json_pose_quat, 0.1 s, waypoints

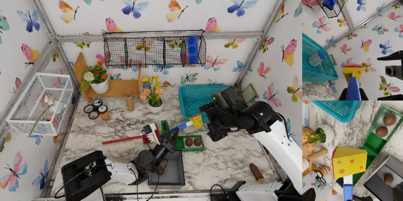R 241 -160 305, 49 23 -84, -77 -33 -54, 91. L 236 -43 252, 73 -63 25, -50 -25 83, 14. Camera -132 63 886, 65 -1 -76, -2 -100 -1
{"right": {"position": [0.241, -0.160, 0.305], "rotation": [0.241, -0.803, 0.525, -0.145], "gripper": 0.091}, "left": {"position": [0.236, -0.043, 0.252], "rotation": [0.604, 0.606, 0.097, 0.508], "gripper": 0.014}}

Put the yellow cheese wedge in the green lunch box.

{"right": {"position": [0.265, -0.148, 0.273], "rotation": [0.250, -0.807, 0.517, -0.136]}, "left": {"position": [0.235, -0.043, 0.251], "rotation": [0.604, 0.605, 0.096, 0.510], "gripper": 0.000}}
